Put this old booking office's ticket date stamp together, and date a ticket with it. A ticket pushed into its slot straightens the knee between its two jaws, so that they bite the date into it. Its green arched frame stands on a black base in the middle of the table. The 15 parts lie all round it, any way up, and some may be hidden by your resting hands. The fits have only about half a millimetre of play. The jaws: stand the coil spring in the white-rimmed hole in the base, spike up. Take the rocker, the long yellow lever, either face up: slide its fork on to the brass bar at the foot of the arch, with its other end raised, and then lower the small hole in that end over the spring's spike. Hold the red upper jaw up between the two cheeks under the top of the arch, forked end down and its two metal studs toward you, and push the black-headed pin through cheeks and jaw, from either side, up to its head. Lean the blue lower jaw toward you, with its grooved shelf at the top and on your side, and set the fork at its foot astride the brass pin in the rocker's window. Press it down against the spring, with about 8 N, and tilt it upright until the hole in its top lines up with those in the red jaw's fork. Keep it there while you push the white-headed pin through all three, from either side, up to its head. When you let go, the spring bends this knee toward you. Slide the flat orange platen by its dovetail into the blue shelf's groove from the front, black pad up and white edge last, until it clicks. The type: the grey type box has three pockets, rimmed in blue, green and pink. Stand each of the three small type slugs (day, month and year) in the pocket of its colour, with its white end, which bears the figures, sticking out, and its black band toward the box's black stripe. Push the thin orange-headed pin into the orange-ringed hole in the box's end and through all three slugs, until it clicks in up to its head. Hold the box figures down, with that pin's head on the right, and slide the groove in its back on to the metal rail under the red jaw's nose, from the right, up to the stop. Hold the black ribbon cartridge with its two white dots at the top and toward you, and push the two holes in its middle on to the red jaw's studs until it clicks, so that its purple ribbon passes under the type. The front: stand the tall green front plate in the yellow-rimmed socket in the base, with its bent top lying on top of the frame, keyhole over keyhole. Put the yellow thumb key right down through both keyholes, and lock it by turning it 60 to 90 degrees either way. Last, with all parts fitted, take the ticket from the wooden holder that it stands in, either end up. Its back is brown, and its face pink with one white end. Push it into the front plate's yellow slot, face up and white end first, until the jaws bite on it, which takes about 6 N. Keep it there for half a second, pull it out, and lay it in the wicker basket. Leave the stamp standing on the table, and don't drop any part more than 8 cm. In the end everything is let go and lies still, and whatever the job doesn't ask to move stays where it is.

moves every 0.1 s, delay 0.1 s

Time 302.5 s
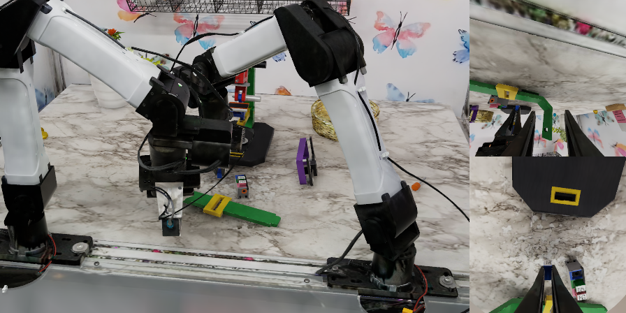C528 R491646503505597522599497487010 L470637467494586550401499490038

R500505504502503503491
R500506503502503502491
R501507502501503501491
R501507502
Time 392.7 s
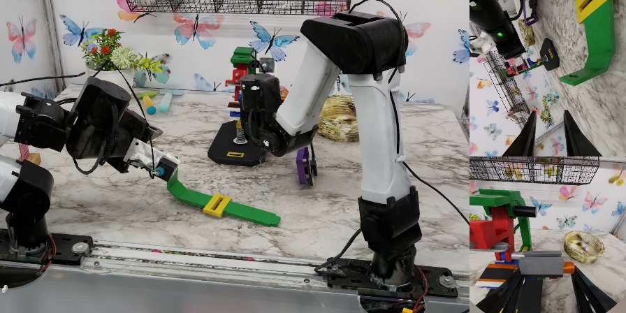C528 R519616530518511598598498482067 L461618488549538578456588484036

R500491502504501502490
R500496501
hold
R500502500
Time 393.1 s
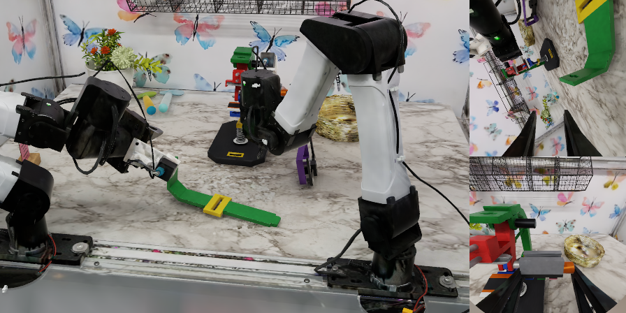C528 R519613531519507598598501481067 L461618488549538578456588484036

R500502500
R501502500
R500502500
R500502500
R500502500
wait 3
R498502500499500501490
R496502500498501501490
R494502500497501501490
R492501500497501502490
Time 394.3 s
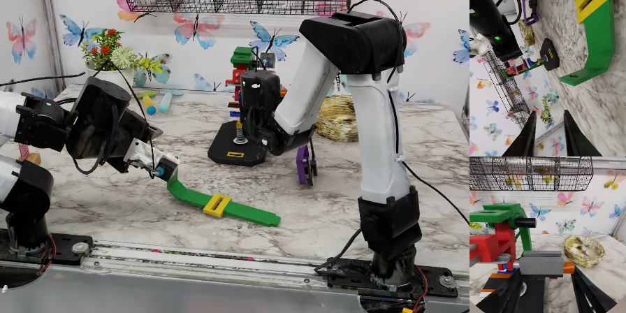C528 R519614531519508598598500481067 L461618488549538578456588484036

R494501500498501502490
R496501500
R498500500
R498500500
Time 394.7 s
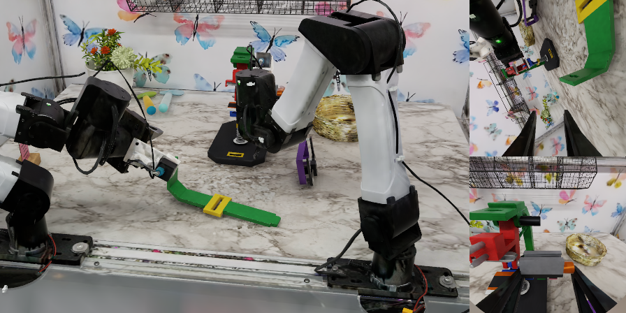C528 R517614531519509598598500481067 L461618488549538578456588484036

R497500500
R497500500
R497500500
R497499500
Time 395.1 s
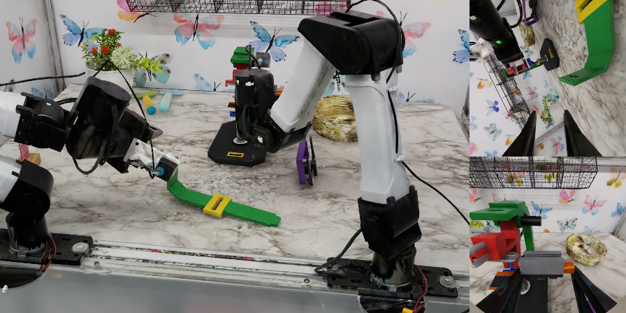C528 R517614531519510598598500481067 L461618488549538578456588484036

R497500500
R498500501
R498500501
hold
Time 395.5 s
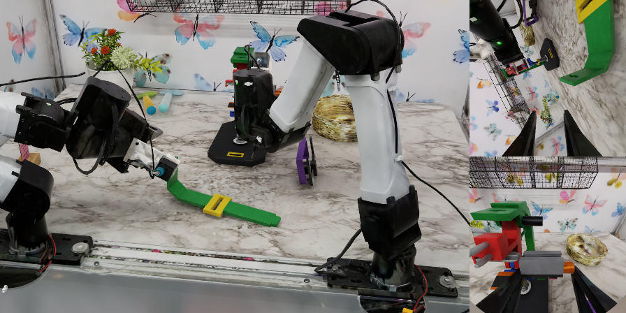C528 R516614531519510598598500481067 L461618488549538578456588484036

R498499500
R498500500
hold
R499501500
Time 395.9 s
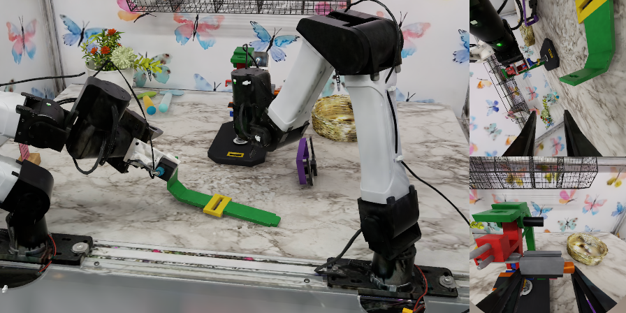C528 R515614531520510598598501480067 L461618488549538578456588484036

hold
R499500500
R498499500
R498499500
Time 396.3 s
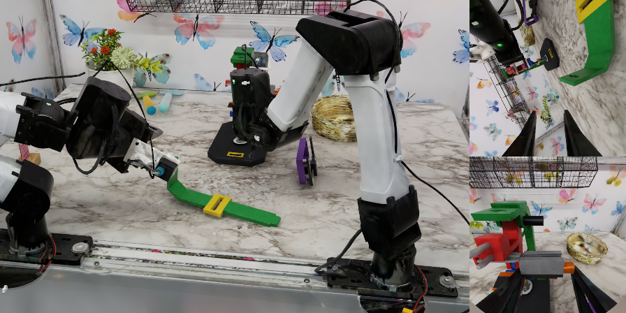C528 R515614531520510597598502480067 L461618488549538578456588484036

R498499501
hold
R498500500
R498500500
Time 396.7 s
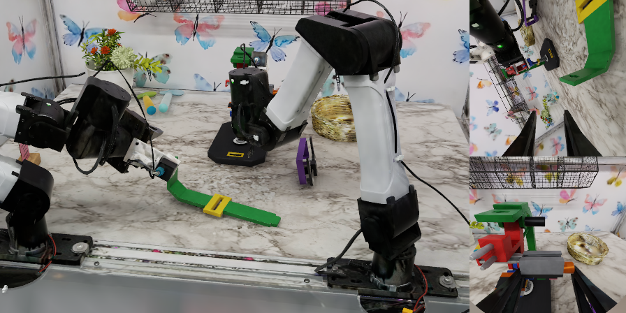C528 R515614532520510597598502480067 L461618488549538578456588484036

R497500500
R497500501
R497501501
R497500501
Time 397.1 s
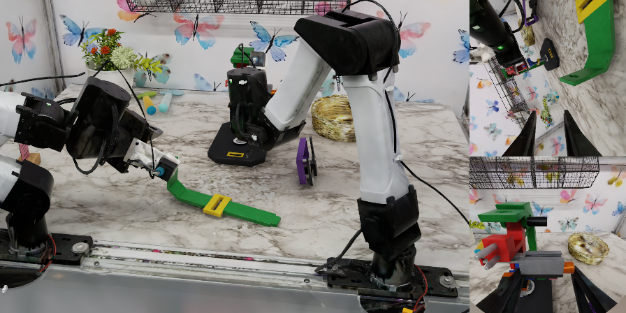C528 R514614532520510597598502480067 L461618488549538578456588484036

R498500500
hold
hold
hold
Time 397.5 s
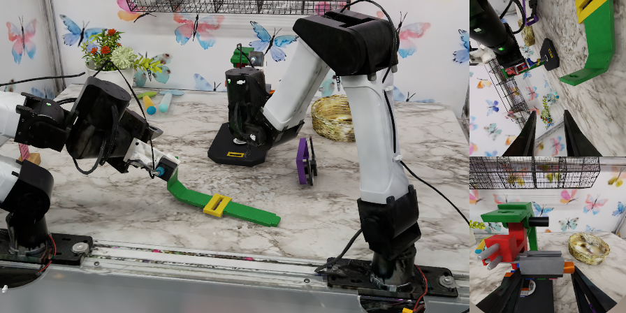C528 R513614532520510597598502480067 L461618488549538578456588484036

hold
R498501501
R497501501
R496500501
R496500501
R496500501
R496501501501501500490
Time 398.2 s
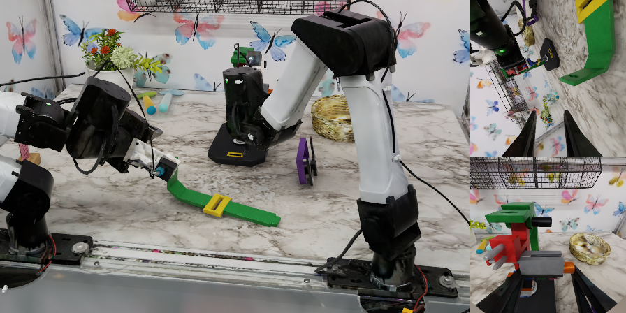C528 R512614532520510597598502480067 L461618488549538578456588484036

R496501501
R496500501
R496500501
R495500501
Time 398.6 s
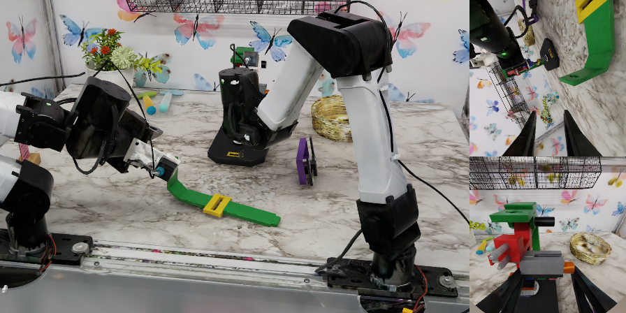C528 R511614532521509597598502479067 L461618488549538578456588484036

R495500501
R495500501501500499490
R496500501
R496500501
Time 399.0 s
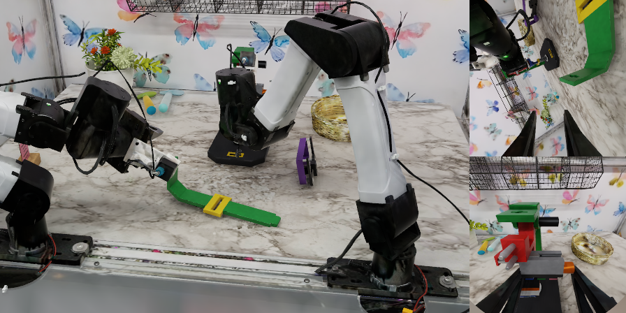C528 R509614533521509597598502479067 L461618488549538578456588484036

R495500500
R495500501
R495500501501500499490
R495500501
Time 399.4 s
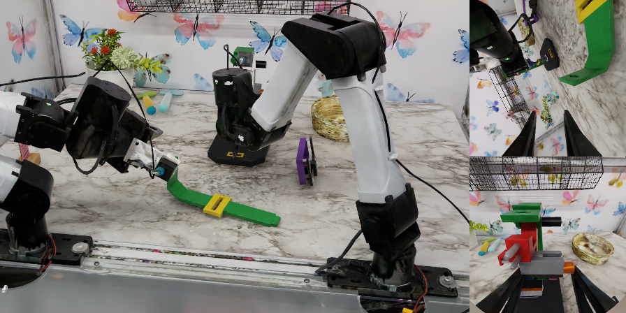C528 R508614533522508597598503478067 L461618488549538578456588484036

R495500500
R495500500
R495500501
R494500501
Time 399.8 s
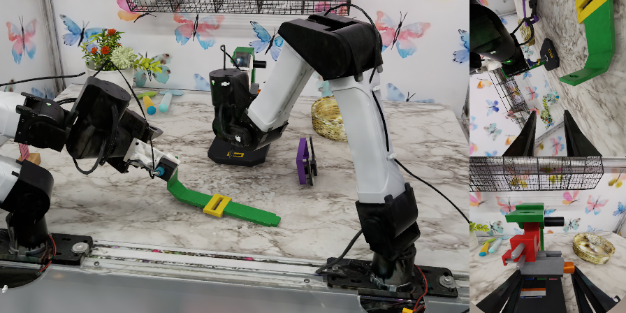C528 R507614533522508597597503477067 L461618488549538578456588484036

R495500501
R496500500
R497500500
R497501500
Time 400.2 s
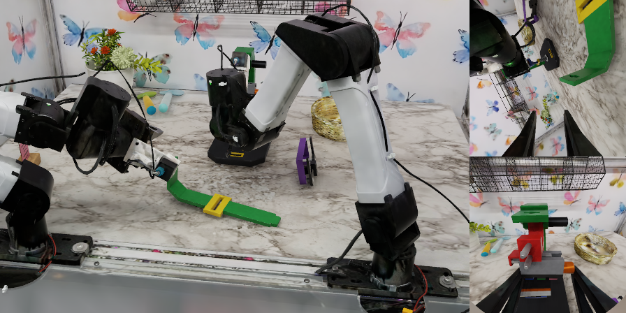C528 R505614533522507597597503478067 L461618488549538578456588484036

R497501501
R496501501
R496500501
R496501500
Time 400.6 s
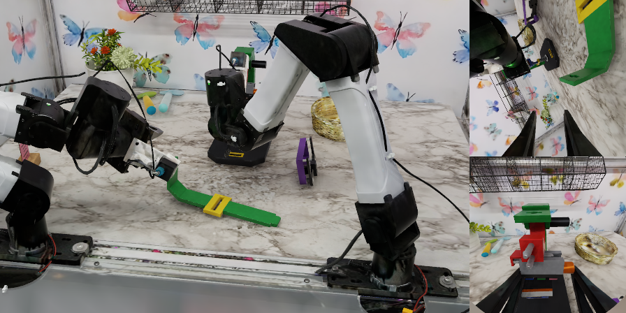C528 R504614534522507597597504478067 L461618488549538578456588484036

R497501500
R497501500
R497501501
R497501501
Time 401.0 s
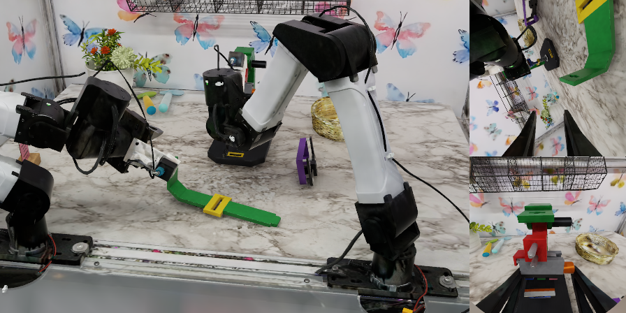C528 R504614534522507597597503478067 L461618488549538578456588484036

R496501500
R497501500
R496501500
R497501501
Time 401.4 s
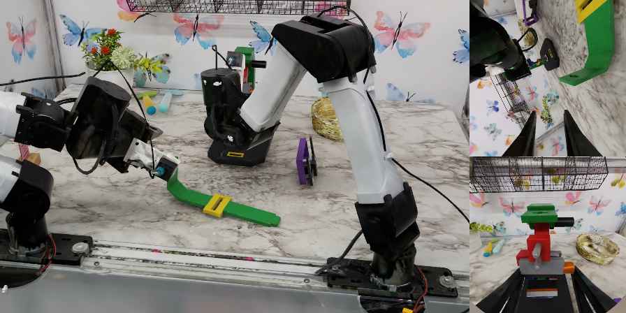C528 R503614534522507597597503478067 L461618488549538578456588484036

R497501500
R498501500
R498501500
R498501500
R498501500
R498501500
R498501500
R498501500
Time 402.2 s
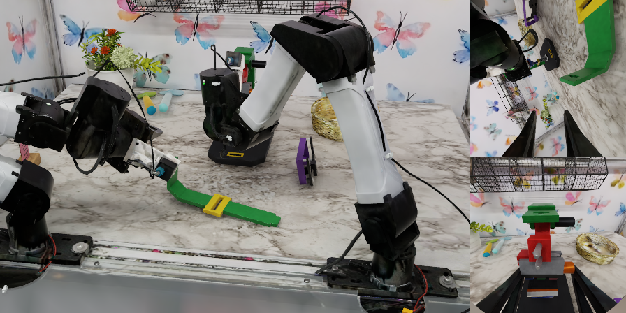C528 R503614534523507597597503477067 L461618488549538578456588484036

R498501500
R498501500
hold
R500500500500500500490
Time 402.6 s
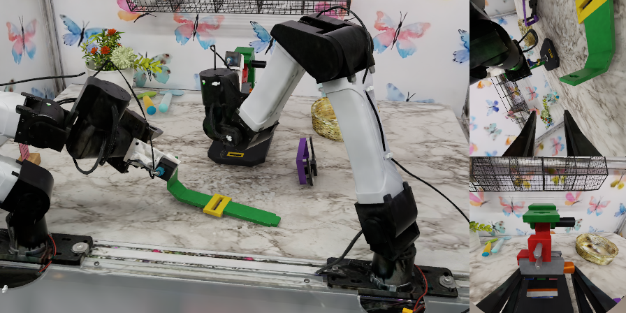C528 R503614534523507597597502477067 L461618488549538578456588484036

R502500500
R502500499500501500526
R501500499500501500526
R502500499500501500518
R503500500
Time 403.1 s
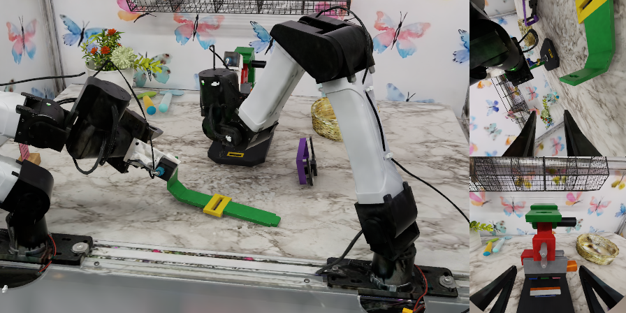C528 R502614534522507597597502478092 L461618488549538578456588484036

R504500497
R503500494
R501500485
R500499476
R506499479497499499500
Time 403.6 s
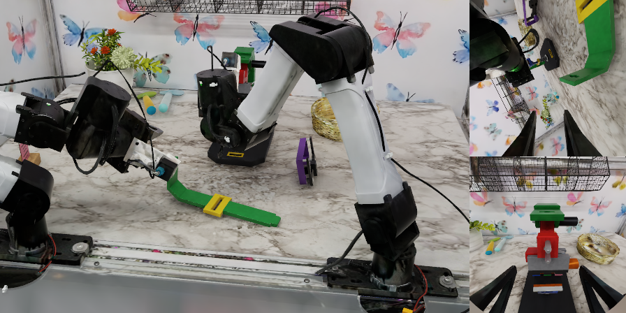C528 R500614532521507597598501479092 L461618488549538578456588484036

R513495486495497498500
R519491493492493497500
R520492495489488495500
R521499495486485492500
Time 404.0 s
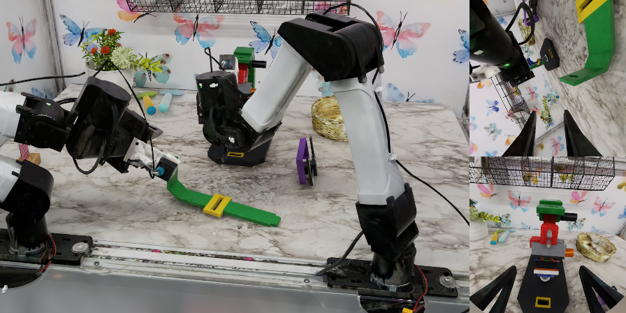C528 R501614527516512598599495485092 L461618488549538578456588484036

R519505494484483491500
R518509493482481489489
R518512493481480488489
R519514492481480487486
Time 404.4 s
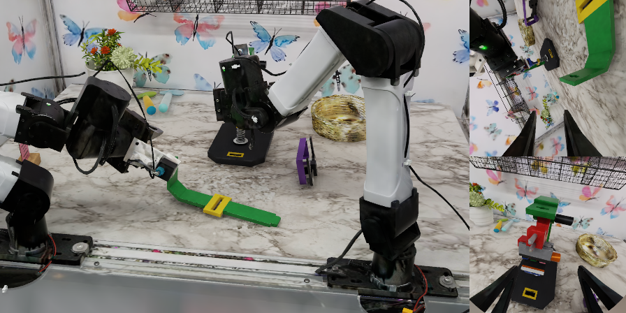C528 R507612527502525597599487501085 L461618488549538578456588484036

R519515491481479487492
R520518490481479487488
R521518489481478487492
R521517489481478487488
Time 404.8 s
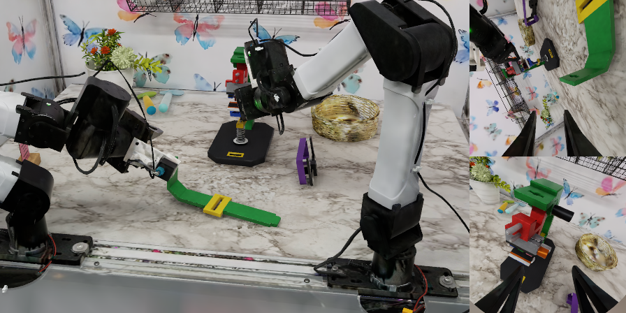C528 R514614527490541591595478521069 L461618488549538578456588484036

R519514489481478488492
R518510491482478489488
R517505492483477490492
R518505491484477490488
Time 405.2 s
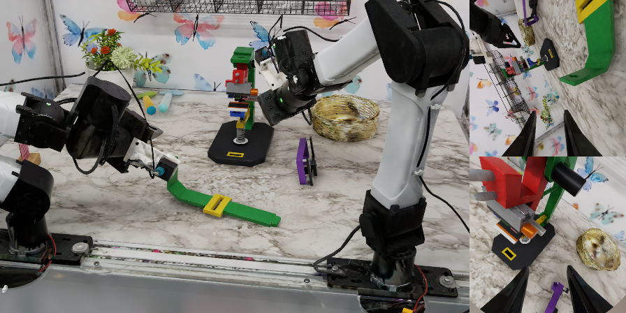C528 R522620526481560578586472542054 L461618488549538578456588484036

R518507489483477490492
R517511488483477490490
R517515488481477490493
R518519487480477489500
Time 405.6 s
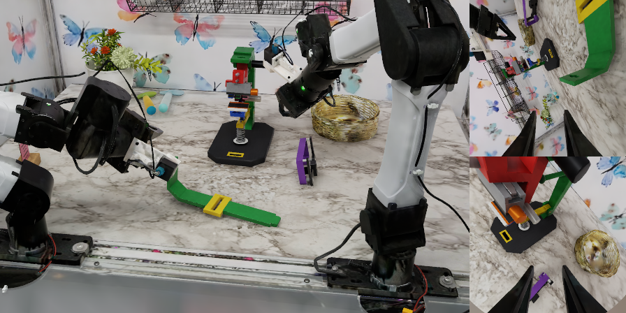C528 R529620527474572564573472562040 L461618488549538578456588484036

R518518486480478489500
R517517485480478490500
R517516484480478490500
R517516483480479490500
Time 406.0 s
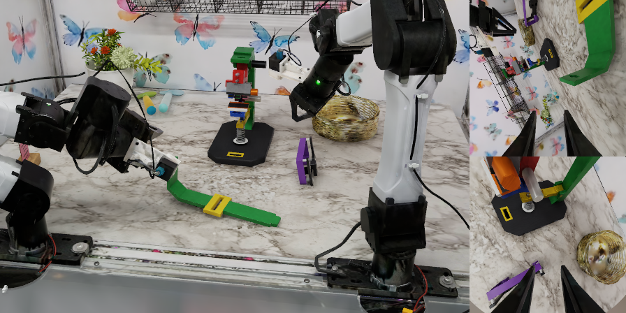C528 R534624528473585545557476579038 L461618488549538578456588484036

R516516482480480490500
R512512481483485493500
R511511481484486494500
R510510481485487494500
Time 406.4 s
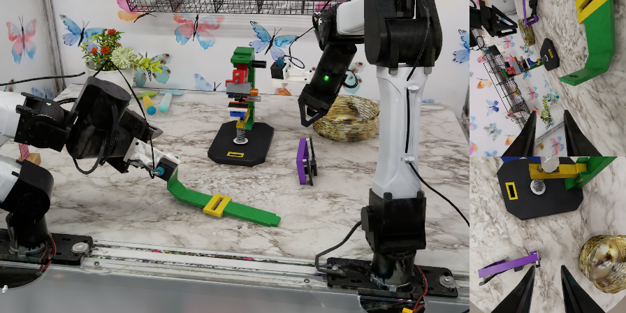C528 R538627527475593528540484590038 L461618488549538578456588484036

R511509484485488494500
R511510485485488494500
R512509484485489493500
R512509484487491494500
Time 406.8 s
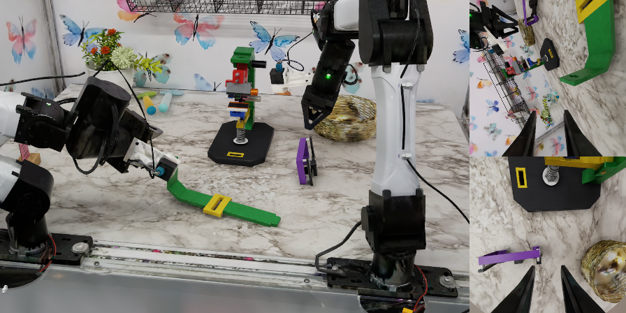C528 R540629527478596516527491596038 L461618488549538578456588484036

R512509483488494495500
R510506484491497497500
R509504486493499498500
R507502488494500499500
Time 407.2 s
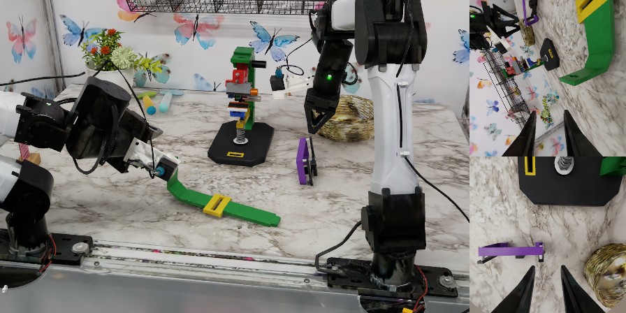C528 R541631526481598508520496598038 L461618488549538578456588484036

R507502490495500499500
R506501490495501499500
R506501491495501499500
R505501492496501499500
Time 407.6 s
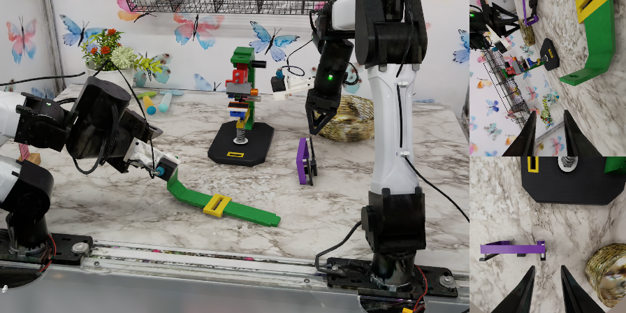C528 R542631525482598506519497598038 L461618488549538578456588484036

R503501495
R501501496
R500501498
hold
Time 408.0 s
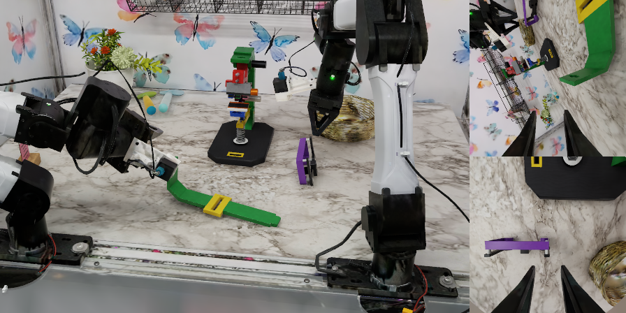C528 R543631523482598504520500598038 L461618488549538578456588484036

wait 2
R499505500
R498509500499501501500
R496514500
R494518500499500501500
R494519500
R494517502
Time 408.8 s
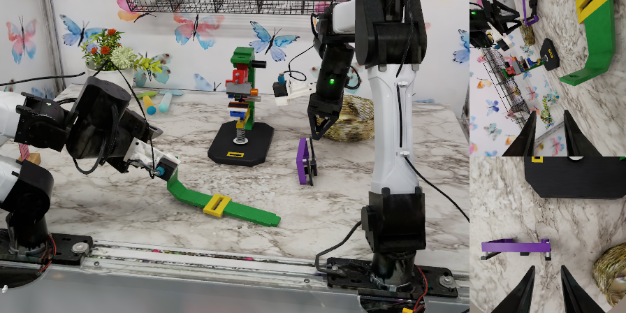C528 R543634523483598502520502598038 L461618488549538578456588484036

R494516503
R494514503
R494512502
R494511501
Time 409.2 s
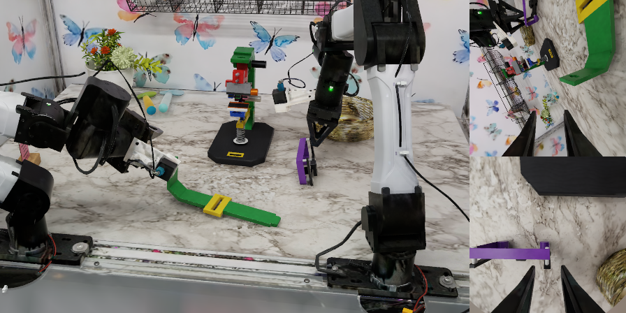C528 R543638523483598502520502598038 L461618488549538578456588484036

R493512501
R493511500
R493511500
R493510500
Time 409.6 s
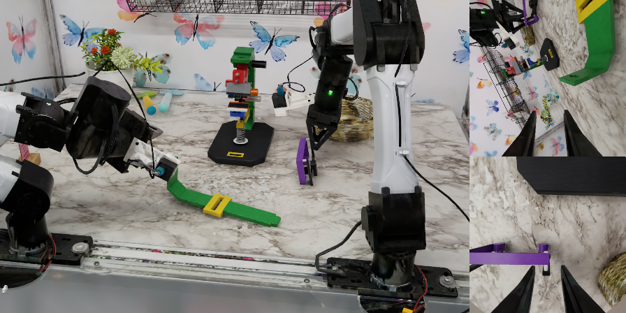C528 R543640523483598502520501598038 L461618488549538578456588484036

R493508500
R493507500
R493505499
R493505499
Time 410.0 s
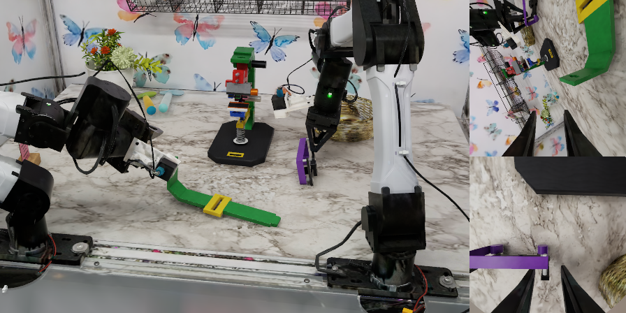C528 R542642524483598503520501598038 L461618488549538578456588484036

R494505498
R494505498
R495504499
R496501500
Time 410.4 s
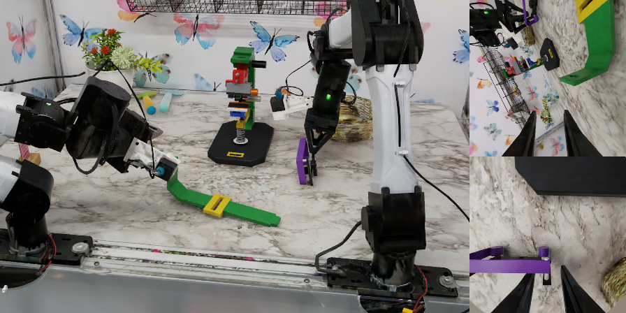C528 R542643523483598502520501598038 L461618488549538578456588484036

R498500501
hold
hold
hold
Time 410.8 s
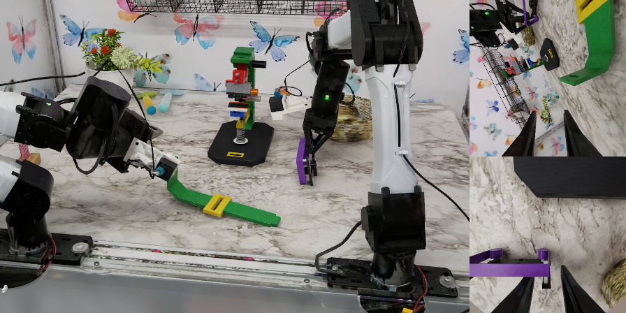C528 R541643524482598503521501598038 L461618488549538578456588484036

hold
hold
R500500499499500500463
R500500499499500499463
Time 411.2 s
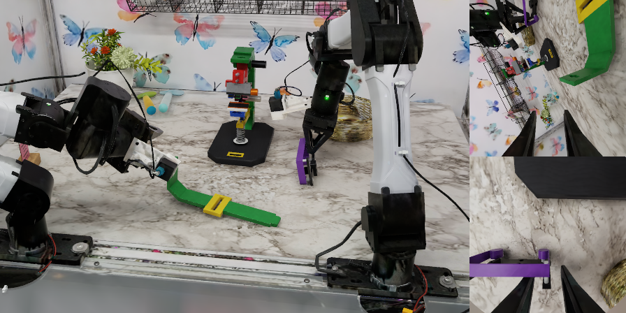C528 R541643524482598503521501598027 L461618488549538578456588484036

R500500499500500499485
R500500500500500499493
R500500500500500499493
R500500499500500499493
R500497499
R500493499
R500485499
R500476499
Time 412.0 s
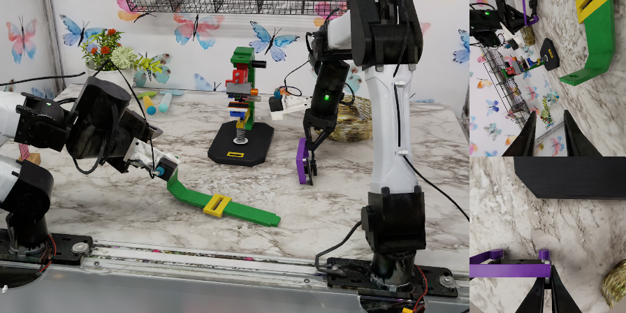C528 R541643523482598502521501598008 L461618488549538578456588484036

R501472501
R502471503
R503477501
R503482500
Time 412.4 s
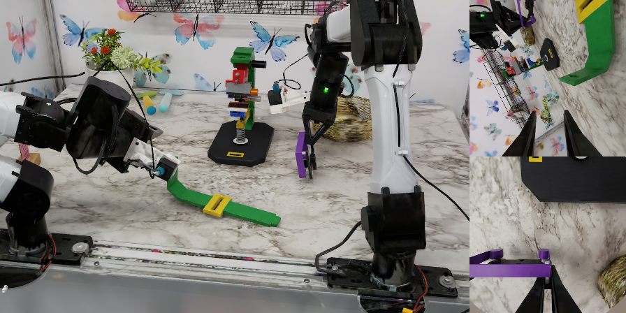C528 R540639523482598501520503598008 L461618488549538578456588484036

R503485501
R502485503
R502485504503500500493
R502486504503500500493
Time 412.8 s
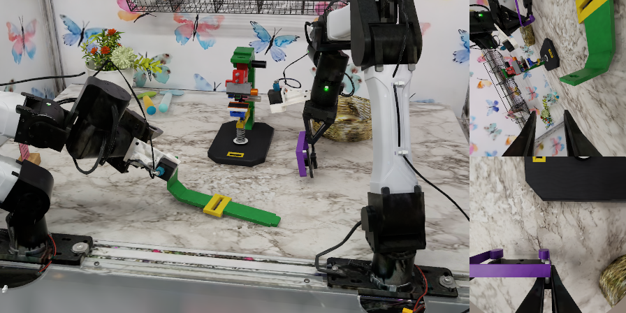C528 R540638522482598499520504598008 L461618488549538578456588484036

R502488503
R502492501
R502495501
R501498501
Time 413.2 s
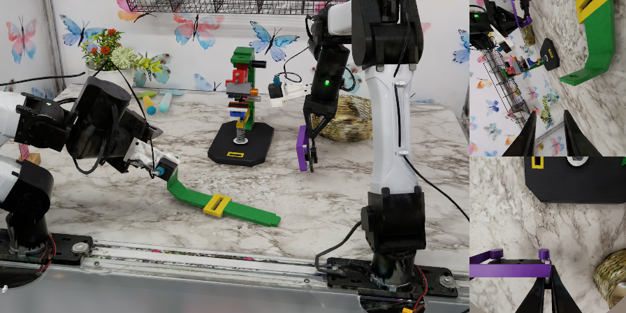C528 R540635523482598502520502598008 L461618488549538578456588484036

hold
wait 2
R499492498499504503493 L500499499498499497500
R498483496497507505493 L500497499497497494500
R493471492494513509493 L500493499495494488500
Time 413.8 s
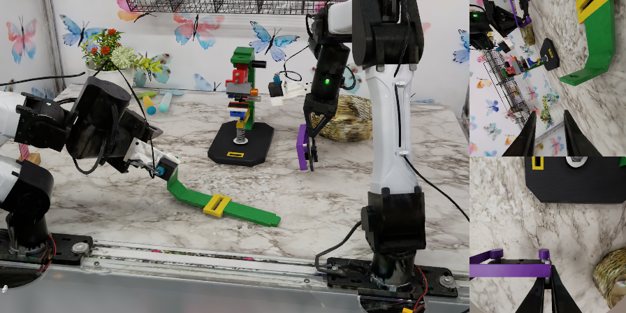C528 R540634523482598502521502598008 L461618488549538578457589483036

R488463488491518513493 L500489500494491482500
R483462483488521515493 L499486500493490478500
R478465478486522517493 L500485500492489476500
R474470476484522517493 L500483500492489475500
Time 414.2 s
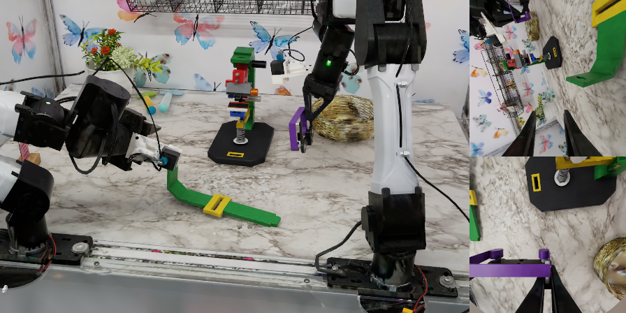C528 R538623522473596501535509593008 L461616488548536580472593475036

R471472476484522518493 L501483501492488475500
R468474478484522518493 L500485501492488474500
R466475480485523518493 L500486502492488474500
R463477481485523518493 L501487502493488474507
